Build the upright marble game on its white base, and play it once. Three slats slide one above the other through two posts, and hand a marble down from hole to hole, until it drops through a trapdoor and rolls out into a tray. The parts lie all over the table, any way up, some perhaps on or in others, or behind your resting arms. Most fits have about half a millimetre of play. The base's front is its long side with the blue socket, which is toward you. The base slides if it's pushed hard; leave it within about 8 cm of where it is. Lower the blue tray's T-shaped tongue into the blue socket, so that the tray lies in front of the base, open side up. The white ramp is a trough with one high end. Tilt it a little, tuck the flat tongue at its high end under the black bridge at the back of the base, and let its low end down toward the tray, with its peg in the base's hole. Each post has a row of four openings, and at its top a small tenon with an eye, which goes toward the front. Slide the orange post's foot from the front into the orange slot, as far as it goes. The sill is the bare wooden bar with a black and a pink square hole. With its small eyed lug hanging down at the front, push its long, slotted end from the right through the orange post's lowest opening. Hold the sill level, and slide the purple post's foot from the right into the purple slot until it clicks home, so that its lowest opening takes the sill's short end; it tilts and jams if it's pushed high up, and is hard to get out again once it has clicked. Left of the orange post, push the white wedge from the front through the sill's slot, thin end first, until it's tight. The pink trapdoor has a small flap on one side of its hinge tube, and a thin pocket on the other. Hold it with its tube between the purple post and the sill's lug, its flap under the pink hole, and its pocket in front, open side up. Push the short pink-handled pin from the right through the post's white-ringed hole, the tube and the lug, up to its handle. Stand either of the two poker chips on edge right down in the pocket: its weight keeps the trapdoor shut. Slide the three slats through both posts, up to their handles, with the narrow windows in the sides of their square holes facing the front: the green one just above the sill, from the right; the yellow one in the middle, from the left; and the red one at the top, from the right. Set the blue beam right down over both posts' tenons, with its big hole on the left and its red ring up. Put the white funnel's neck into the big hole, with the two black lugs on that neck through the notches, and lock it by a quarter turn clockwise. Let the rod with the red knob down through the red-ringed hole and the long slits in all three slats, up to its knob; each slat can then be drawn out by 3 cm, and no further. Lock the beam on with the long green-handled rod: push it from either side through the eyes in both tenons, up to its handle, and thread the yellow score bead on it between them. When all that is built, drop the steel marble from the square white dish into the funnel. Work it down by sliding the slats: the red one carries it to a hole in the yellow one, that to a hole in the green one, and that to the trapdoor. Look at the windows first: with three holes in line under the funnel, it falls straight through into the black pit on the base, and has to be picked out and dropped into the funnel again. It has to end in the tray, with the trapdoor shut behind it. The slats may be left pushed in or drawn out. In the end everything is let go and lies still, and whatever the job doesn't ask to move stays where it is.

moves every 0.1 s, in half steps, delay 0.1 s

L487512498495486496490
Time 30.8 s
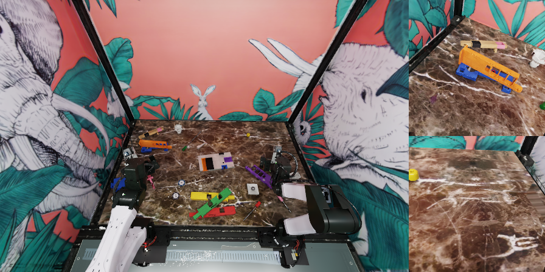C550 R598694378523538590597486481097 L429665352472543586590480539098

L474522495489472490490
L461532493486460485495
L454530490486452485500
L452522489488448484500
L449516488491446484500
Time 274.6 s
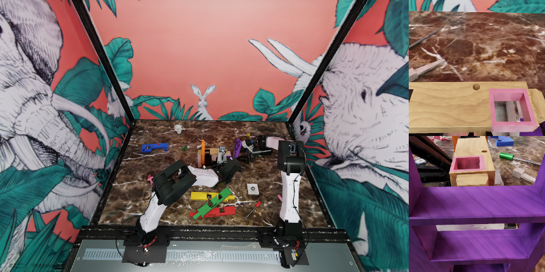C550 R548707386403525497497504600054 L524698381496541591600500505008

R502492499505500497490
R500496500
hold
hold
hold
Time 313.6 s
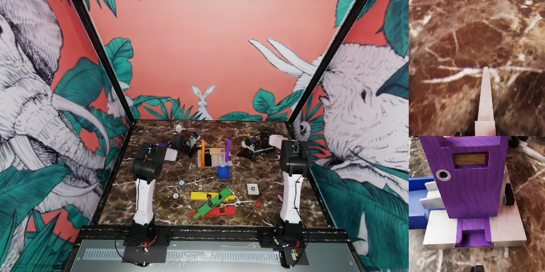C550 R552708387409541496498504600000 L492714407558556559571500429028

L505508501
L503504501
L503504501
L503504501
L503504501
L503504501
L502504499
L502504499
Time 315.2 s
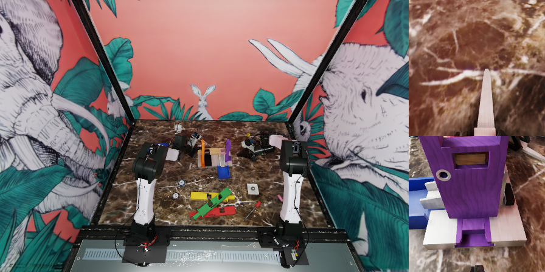C550 R552708387409541496498504600000 L493715408557557560572500431028

L501504497
L499504498
L499504498
L499504498
L499504498
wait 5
L499502498500500500478
L499502498500500500478
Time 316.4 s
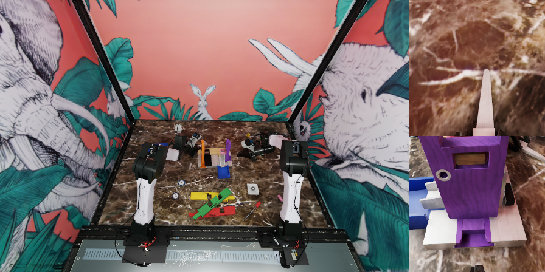C550 R552708387409541496498504600000 L493715408557557560572501431022

L499502498500500500490
L499502498500500500491
L499502498500500500491
L499502498500500500491
hold
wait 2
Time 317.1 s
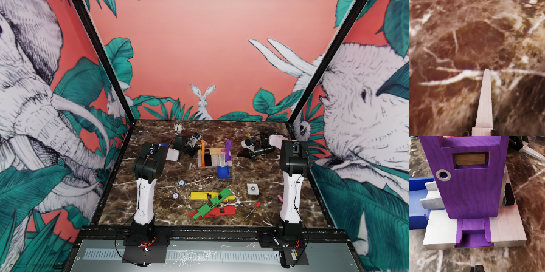C550 R552708387409541496498504600000 L493715408557557560572501431016

hold
R489474469500506504500 L499452498
R478448439501512509500 L499404498
R472428421502516511500 L487390478497488499490
R467404440512516512500 L477382465500476500490
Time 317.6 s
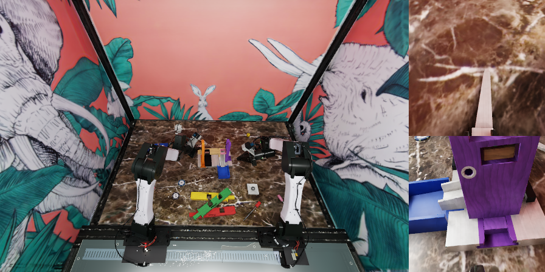C550 R551708378408539497501510599000 L492713407556559558573499431016

R470410464516516511500 L470398457501470502490
R469424463511516515500 L466428446495466503490
R469432455506518515500 L458446444493462504490
R468432458506516515500 L456450445493462504490
R468432473509518516500 L461444453497464502490
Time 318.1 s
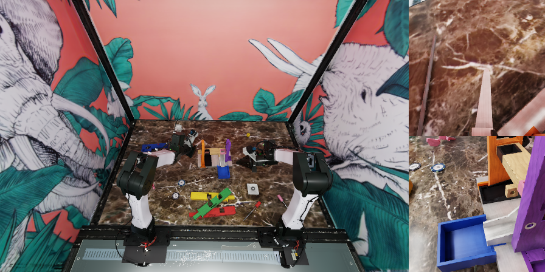C550 R546695365406534507511510599000 L487699397544561566583500444016

R470436488512518516500 L467444459499466503490
R469446490509520516500 L468450458499466503490
R468446493509520516500 L466456455498468504490
R470450508511522515500 L473460453499468503490
R473458525514526512500 L476462451501466502490
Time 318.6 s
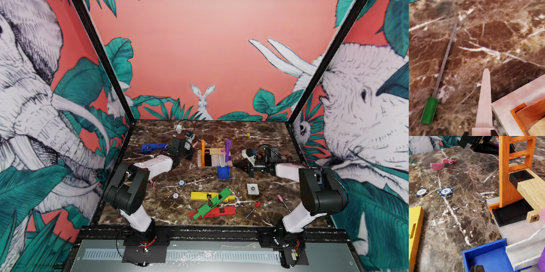C550 R540688358405526516520513597000 L483692388531563572592500460016

R475464536515528514500 L482466450503466501490
R474468539515530514500 L481466451503466501490
R483470533516524511500 L486472453507466500490
R493474527514518508500 L494476450511464498490
R502474522515514505500 L502484448511464498490
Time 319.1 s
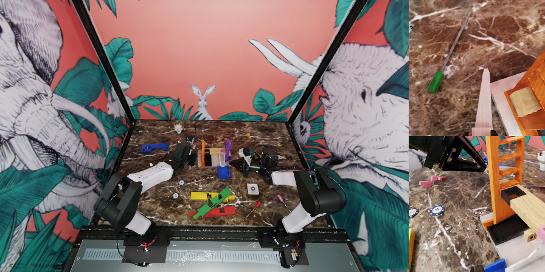C550 R535686361405520526529515595000 L484690378519563576597502475016

R502480515513510502500 L502482452512464497490
R502486511512510500500 L509484453519462496490
R501488509512508500500 L514488452521462497490
R501488509512508500500 L517490458523464496490
R501488509512508500500 L515488470522468494490
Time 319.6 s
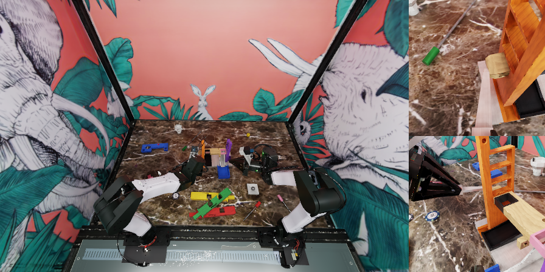C550 R535685362406518528531514594000 L490692366506558581599504490015

R501488506512508500500 L510490482517476493490
R501488506512508500500 L499494491515476494490
R501488506510506501500 L494498497514478496490
R501488506510506501500 L496504498512482497490
R501488506512506500500 L498504497511486498490
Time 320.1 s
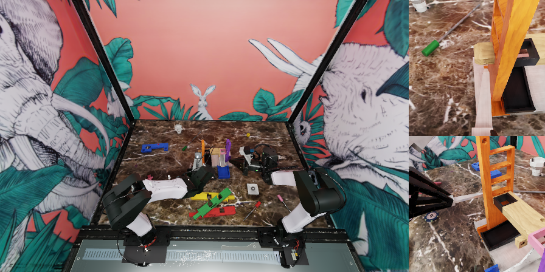C550 R535684362406518529532514594000 L495694362499553585600501500015

R501488506512506500500 L497498499511486498490
R501488506512506500500 L497496499511486498490
R501488506512506500500 L499498498510488501490
R501488506512506500500 L500496500510488501490
R501488506512506500500 L497490502509490499490
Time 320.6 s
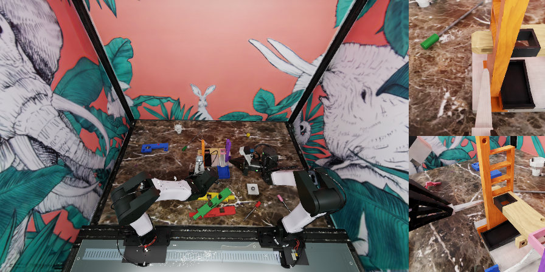C550 R535684362406518529532514594000 L496698360496550586600501504015

R500490504510506501500 L493484504507492500490
R499490503507504500500 L492480507507492500490
R499490503507502500500 L493480504507494500490
R499492503 L493482504507494500490
R498492501 L493482504505494501490
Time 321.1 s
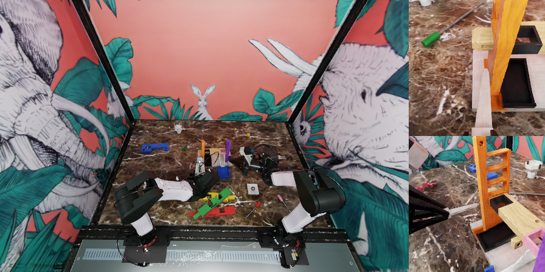C550 R535684363407517531534511594000 L496698360495550587600500506015

R498492501 L493482504505494501490
R498492501 L493484504505494501490
R498494501 L493484504505496501490
R498494501 L493484504504496502490
R498494501 L493484504504496502490
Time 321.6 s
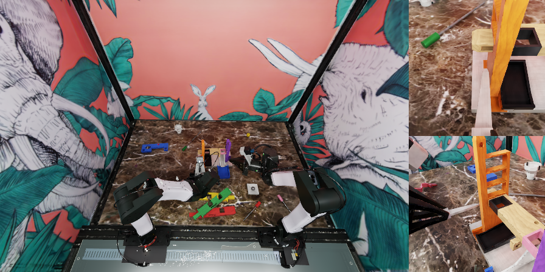C550 R535684363407517532534511594000 L496698361495549587600499506015

R498494501 L492484502505496504490
R498494501 L492484502504496502490
R498494501 L492484502504496502490
R500494500 L492484502504496502490
R500496500 L492484502505496504490
R500496500 L492484502504496502490
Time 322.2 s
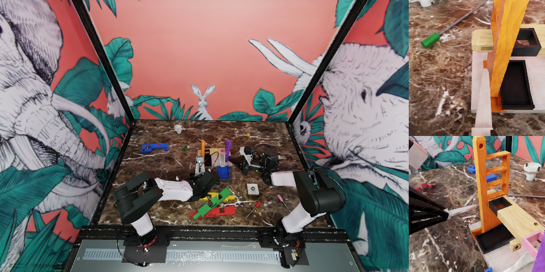C550 R535684363407517532534510594000 L496698361495549587600499506015

R500496500 L492486502504496502490
R500496500 L492486502504496502490
R500496500 L495486503504496502490
R499496498 L495486503504496502490
L495486503
L495486503
L495486503
L497486502
L498488501
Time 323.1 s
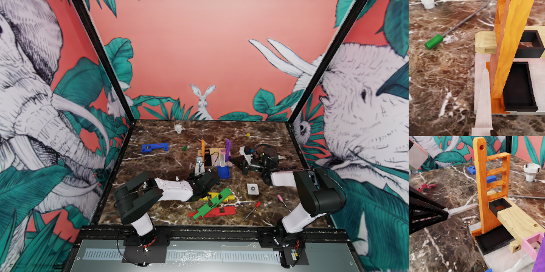C550 R535683363407516532534509594000 L496698361493548587600501507015

L501488502
L501490502
L501490502
L503490501
L506488506
L509488511
L513488513502498496490
L514492515
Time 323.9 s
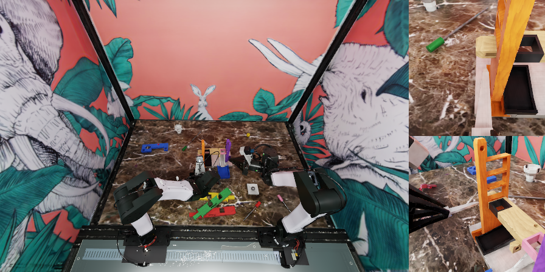C550 R535683363407516532534509594000 L496696361493547588600500508015

L509498511
L502504508
L498506504
L499504503
L499504503
L499506503
L499504503
L499504503
L499504503
L499504503
L499504503
L499504503
L499504503
L501504502
L501504502
L499504503
